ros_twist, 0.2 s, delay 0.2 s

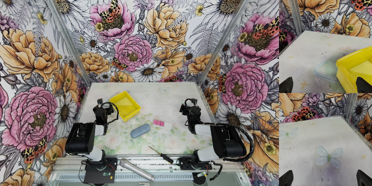R 384 -335 113, 92 -21 -34, -23 -97 0, 93. L 391 338 122, 95 18 -25, 19 -98 2, 93. Camera -138 61 902, 64 0 -77, -1 -100 0

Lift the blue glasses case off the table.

right_twist: {linear: {x: -0.098, y: 0.246, z: 0.000}, angular: {x: 0.67, y: 0.68, z: -0.18}}
right_gripper: {position: 0.093}
left_twist: {linear: {x: 0.000, y: 0.000, z: 0.000}, angular: {x: 0.00, y: 0.00, z: 0.00}}
left_gripper: {position: 0.093}
